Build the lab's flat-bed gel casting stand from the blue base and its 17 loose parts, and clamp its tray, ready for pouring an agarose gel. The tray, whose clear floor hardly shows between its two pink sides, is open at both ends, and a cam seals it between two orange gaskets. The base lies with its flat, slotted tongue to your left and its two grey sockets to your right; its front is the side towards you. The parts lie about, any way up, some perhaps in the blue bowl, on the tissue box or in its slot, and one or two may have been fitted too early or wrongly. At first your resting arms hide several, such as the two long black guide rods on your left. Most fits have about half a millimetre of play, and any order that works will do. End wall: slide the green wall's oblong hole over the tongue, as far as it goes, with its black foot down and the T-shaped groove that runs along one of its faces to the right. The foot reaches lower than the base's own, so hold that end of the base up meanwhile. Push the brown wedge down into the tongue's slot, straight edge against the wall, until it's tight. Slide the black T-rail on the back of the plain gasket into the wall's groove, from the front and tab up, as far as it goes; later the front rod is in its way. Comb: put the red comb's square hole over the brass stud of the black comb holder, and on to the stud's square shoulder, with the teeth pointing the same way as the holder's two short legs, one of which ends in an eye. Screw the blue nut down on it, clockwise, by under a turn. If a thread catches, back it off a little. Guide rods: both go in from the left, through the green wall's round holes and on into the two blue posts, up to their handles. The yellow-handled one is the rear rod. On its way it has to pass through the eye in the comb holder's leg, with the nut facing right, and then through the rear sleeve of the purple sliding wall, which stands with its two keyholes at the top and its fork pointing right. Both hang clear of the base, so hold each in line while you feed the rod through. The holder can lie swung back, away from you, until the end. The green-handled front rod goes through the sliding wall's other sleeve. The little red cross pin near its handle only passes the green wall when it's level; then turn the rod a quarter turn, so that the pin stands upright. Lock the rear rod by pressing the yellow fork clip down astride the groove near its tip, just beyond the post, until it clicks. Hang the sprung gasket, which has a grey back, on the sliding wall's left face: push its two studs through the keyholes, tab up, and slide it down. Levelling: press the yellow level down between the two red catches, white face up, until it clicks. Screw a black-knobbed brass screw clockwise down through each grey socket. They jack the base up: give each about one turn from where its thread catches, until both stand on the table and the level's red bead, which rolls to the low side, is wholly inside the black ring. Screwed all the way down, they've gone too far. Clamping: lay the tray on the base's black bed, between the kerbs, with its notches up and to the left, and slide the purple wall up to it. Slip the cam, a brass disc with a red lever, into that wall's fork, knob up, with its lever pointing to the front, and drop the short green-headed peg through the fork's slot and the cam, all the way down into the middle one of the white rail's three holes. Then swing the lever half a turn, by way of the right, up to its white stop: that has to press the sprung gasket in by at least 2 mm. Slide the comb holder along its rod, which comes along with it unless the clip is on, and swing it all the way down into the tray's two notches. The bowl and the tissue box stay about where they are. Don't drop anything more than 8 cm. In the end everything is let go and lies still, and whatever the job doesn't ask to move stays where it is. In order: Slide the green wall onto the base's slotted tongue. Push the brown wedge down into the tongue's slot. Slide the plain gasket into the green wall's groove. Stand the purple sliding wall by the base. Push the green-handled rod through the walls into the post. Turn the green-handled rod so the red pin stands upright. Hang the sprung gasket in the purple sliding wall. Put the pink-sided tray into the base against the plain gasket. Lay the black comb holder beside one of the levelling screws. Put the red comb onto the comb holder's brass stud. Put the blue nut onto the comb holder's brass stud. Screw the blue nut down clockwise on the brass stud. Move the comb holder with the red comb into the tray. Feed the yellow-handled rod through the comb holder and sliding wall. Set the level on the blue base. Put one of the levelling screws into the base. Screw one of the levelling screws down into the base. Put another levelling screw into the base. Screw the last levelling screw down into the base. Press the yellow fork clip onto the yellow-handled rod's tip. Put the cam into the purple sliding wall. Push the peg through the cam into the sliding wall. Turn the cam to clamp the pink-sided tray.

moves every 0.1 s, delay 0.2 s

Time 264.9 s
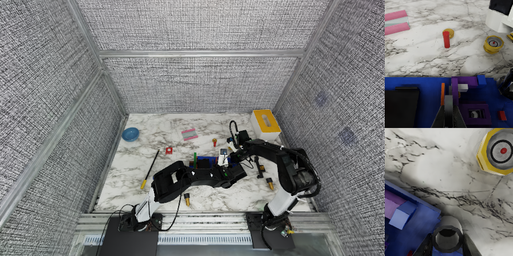C550 R562718369484596523588503547032 L537705358500556583600505497007

L498508498
L498508498
L498508499
L498508499
L498508498
L498508498
L498508498
L498508499
L498508499
L498508498
L498508498
L498508499
L498508498
L499504499
L500499500500500500493
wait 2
R500500500500500500517 L500500500500500500525
R500500500500500500517 L500500500500500500525
R500500500500500500516 L498498501501499501518
R500497500 L490491508505497503500
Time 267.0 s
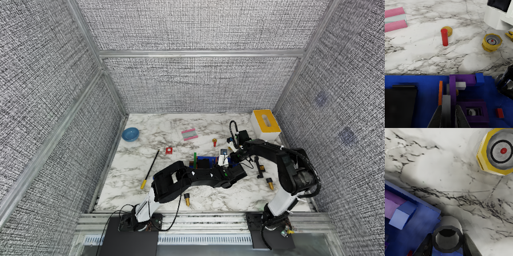C550 R562719369484596523588504547047 L540707356504560580600502493030

R500496500 L490491509505497503500
R500496500 L490491509505497503500
R500496500 L488485498504496504500
R500496500 L487479485504496504500
R500496500 L485474481503496503540
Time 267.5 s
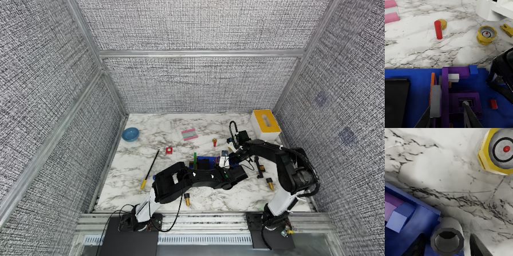C550 R562719369484596523588504547048 L539707356503560580600503494031

R500497500 L485468481504496501540
R505484492498501499500 L476455499505492497539
R511472483495501498500 L465447516506487495520
R516454481495509497500 L456441538506483493510
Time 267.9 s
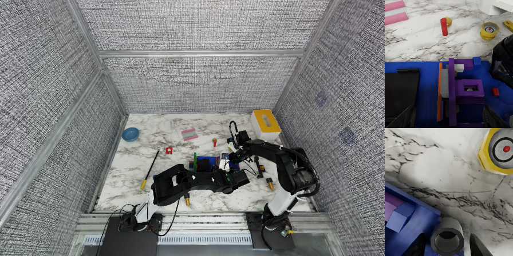C550 R563719368484596522588504547048 L537703350500559581600505496079

R520442484497516497500 L450438556506479493500
R525449486499532496500 L446440568505478494500
R530463486500545495500 L445444569504480495500
R529480487499544495500 L441450565502483498500
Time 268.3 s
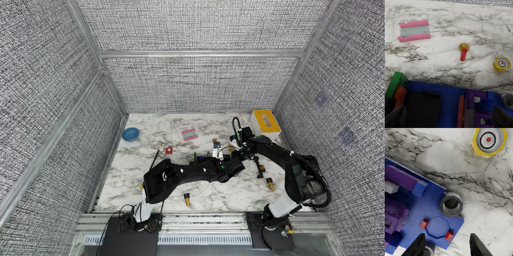C550 R565703363486596522593504537048 L526687366490557582599495515089

R525489490499538495500 L439454562500486500500
R515485497501522496500 L436458559497490502500
R507478503503509498500 L435464557495493504500
R503479506504502498500 L431473553491497506500
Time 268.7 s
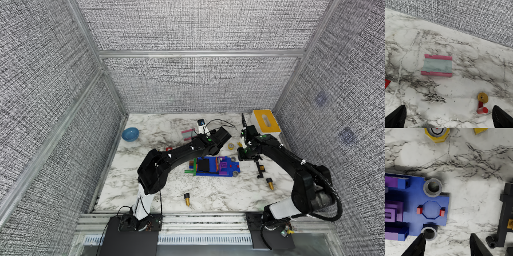C550 R571698359498597523600502502048 L507673390476555580593489536089

R503484507504501498500 L431481551488501508500
R504491504502501498500 L430493547484506511500
R504494503 L430501545481511512500
R503494504502501498500 L431509539477518513500
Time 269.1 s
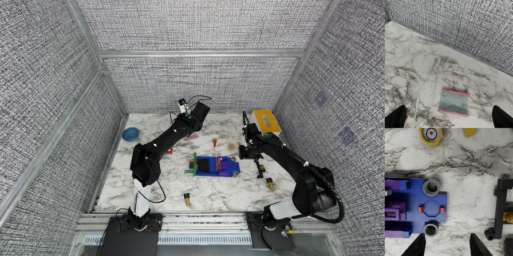C550 R571694360498597524600502500048 L483661410469558576590492544089

R503494505503501498500 L433512536476525513500
R503494505503501498500 L441520529474535514500
R502496504 L449528524472544514500
R501497503 L469538515473555512500
